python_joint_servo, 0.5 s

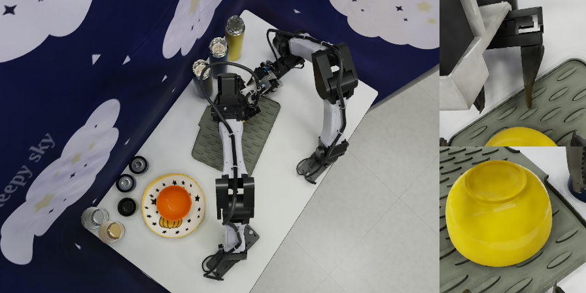R joints -23 124 75 -63 -58 -115, 345 -224 37, 16 86 -49, 98 -18 0, 54. L joints -42 121 96 -34 29 55, 332 -178 104, 2 -67 -75, -96 19 -20, 85. Camera 148 144 1180, 12 -11 -99, -70 -71 0
right.servo_j([-0.403, 2.165, 1.317, -1.103, -1.005, -2.003])
right.gripper.move(0.054)
left.servo_j([-0.736, 2.106, 1.674, -0.593, 0.508, 0.965])
left.gripper.move(0.085)

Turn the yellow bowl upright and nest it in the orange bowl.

right.servo_j([-0.421, 2.165, 1.320, -1.090, -0.905, -1.990])
left.servo_j([-0.652, 1.904, 1.328, -0.196, 0.607, 1.284])
left.gripper.move(0.038)
